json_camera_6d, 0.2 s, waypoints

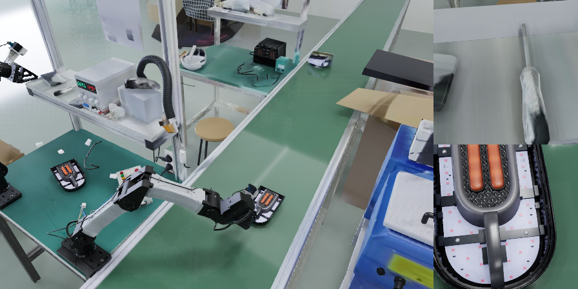R 124 260 1183, 54 14 83, 74 39 -55, 45. L -765 -286 1299, 54 2 84, 77 39 -50, 47. Camera 1018, 1 -80 -60
{"right": {"position": [0.124, 0.260, 1.183], "rotation": [0.399, -0.911, -0.104, 0.741, 0.387, -0.548], "gripper": 0.045}, "left": {"position": [-0.765, -0.286, 1.299], "rotation": [0.337, -0.921, -0.196, 0.772, 0.389, -0.503], "gripper": 0.047}}

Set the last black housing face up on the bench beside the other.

{"right": {"position": [0.119, 0.266, 1.183], "rotation": [0.422, -0.900, -0.106, 0.747, 0.412, -0.522], "gripper": 0.045}, "left": {"position": [-0.765, -0.286, 1.299], "rotation": [0.338, -0.921, -0.196, 0.771, 0.390, -0.503], "gripper": 0.048}}
